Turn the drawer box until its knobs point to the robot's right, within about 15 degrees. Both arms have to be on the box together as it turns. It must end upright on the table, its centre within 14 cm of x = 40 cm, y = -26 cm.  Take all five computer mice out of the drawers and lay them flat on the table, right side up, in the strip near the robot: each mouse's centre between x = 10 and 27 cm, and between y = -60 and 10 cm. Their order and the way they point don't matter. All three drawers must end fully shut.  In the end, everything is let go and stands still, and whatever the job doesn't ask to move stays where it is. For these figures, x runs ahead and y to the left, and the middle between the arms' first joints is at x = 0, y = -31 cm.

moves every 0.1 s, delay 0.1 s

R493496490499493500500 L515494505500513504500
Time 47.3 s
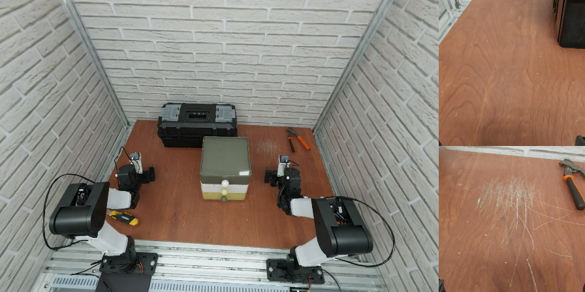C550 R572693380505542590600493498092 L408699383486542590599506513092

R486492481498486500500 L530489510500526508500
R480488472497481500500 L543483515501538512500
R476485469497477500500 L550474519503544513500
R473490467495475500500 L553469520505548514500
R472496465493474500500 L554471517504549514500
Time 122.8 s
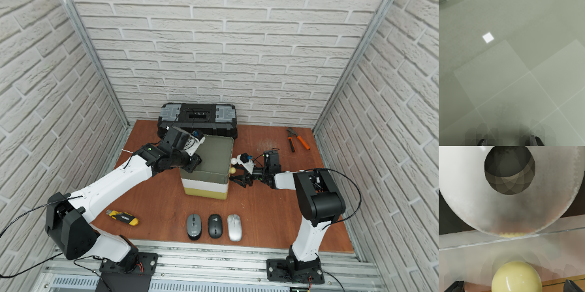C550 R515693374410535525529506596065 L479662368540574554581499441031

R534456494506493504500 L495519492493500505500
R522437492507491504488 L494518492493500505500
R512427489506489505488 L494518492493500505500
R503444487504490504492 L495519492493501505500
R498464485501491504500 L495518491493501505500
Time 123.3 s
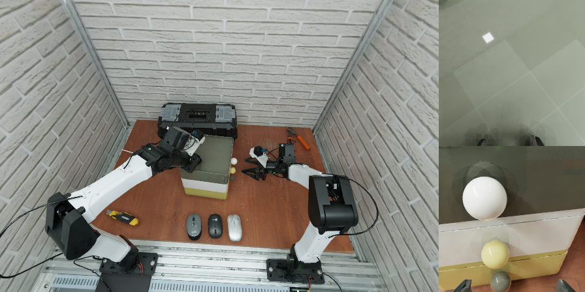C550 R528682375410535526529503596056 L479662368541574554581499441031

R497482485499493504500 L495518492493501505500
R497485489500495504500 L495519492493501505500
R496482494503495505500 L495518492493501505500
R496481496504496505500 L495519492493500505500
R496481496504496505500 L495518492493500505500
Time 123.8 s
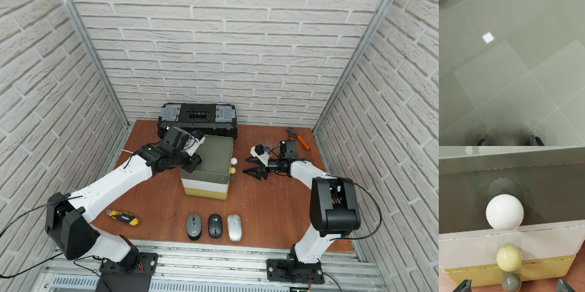C550 R528678373409536522525505597056 L479662368541574554581499441031

R496481496504496505500 L495519491493501505500
R496481496504496505500 L495518492493501504500
R496481496504496505500 L495518492493501504500
R496481496504496505500 L495519492493501505500
R496481496504496505500 L494519492493500505500
R497482497504497504500 L494518492493500505500
R498484499504498503500 L494518492493500505500
R499488500503498502500 L495519492493500505500
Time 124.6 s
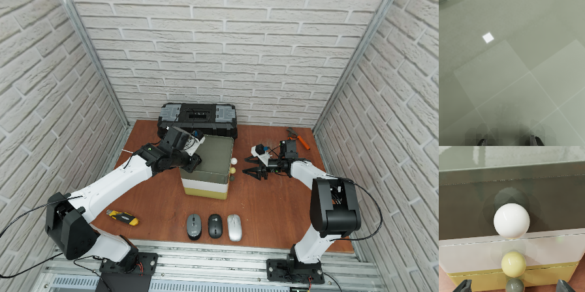C550 R527676372408533520523504597056 L479662368541574554581499441031

R499492501 L495519492493501505500
R500494501 L495518491493501504500
R500496501 L495518491493501504500
R500496501 L495519492493500505500
R499496501 L494519492493500505500
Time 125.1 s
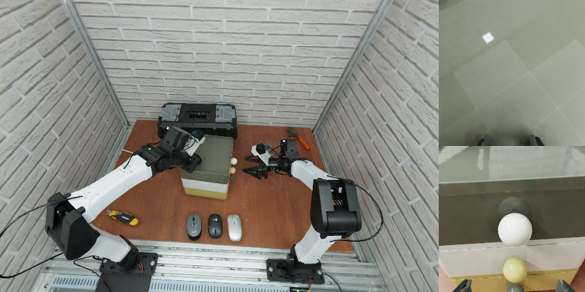C550 R527674371407532519521503598056 L479662368541574554581499441031

R499497501 L494518492493500505500
R500497501 L495518492493501505500
R500497502 L495518492493501504500
R500497502 L495519491493501504500
R500497501 L495518492493500505500
R489497505503501499500 L494518492493500505500
R478497508504502498500 L494519492493500505500
R470502509502502498500 L495519492493501505500
R468508509499503498500 L495518492493501505500
R476509510498505498494 L495518492493501505500
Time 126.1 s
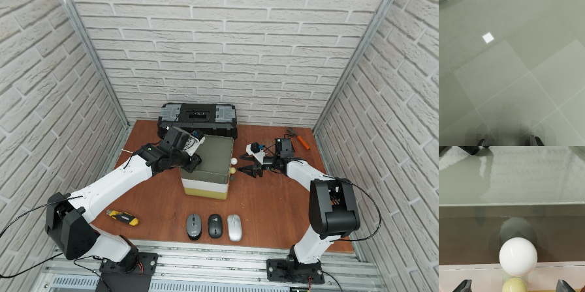C550 R521672372407531518519500598056 L479662368541574554581499441031

R482510512498506498494 L495519492493500505500
R486510513498506498492 L495518492493500505500
R486509513498505498494 L495518492493501505500
R490509511498504498472 L495518492493501504500
R492509510499504498474 L495518491493501504500
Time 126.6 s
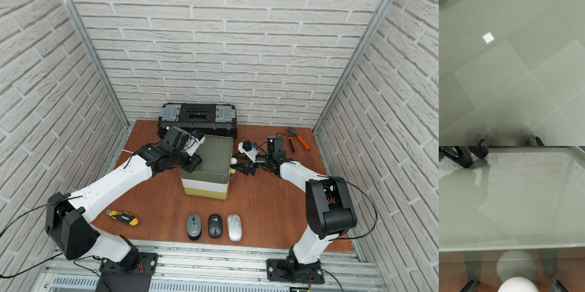C550 R514671374407530519520499598048 L479662369540574554581499441031

R492508509500503498486 L495519492493501505500
R493507507500502498494 L495519492493500505500
R493507507500502498494 L495519491493500505500
R493507507500502498493 L495519491493501505500
R493507507 L495519491493501505500
R493507507500502498504 L495519491493501504500
R493507507 L495518491493501505500
R493507506500502498490 L495519491493501505500
R493507506 L495519491493501505500
R493507506500502498504 L495519491493501505500
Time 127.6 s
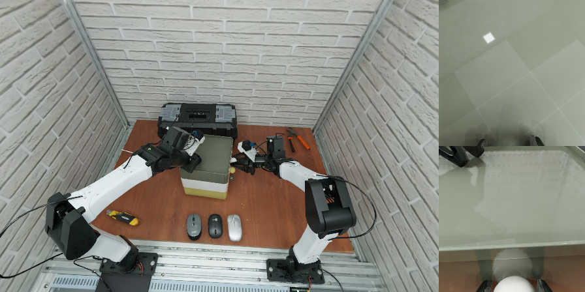C550 R513672375407531520521500598029 L479662369540574554581499441031

R493507506500502498500 L495518491493501505500
R493507506500502498490 L495519491493501505500
R511507493497498498490 L495519491493501505500
R529506479495494499504 L495518491493501505500
R547509474493494496500 L495519491493501505500
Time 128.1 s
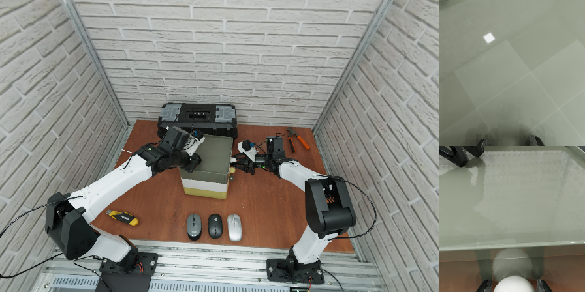C550 R514672375407531520521500598029 L479662369540574554581499441031

R558511469493494493490 L495518491493501505500
R561511469493495490490 L495519491493501505500
R562512469492495487504 L495519491493501505500
R558510472493495488500 L495518491493501505500
R555508474494495490490 L495519491493501505500
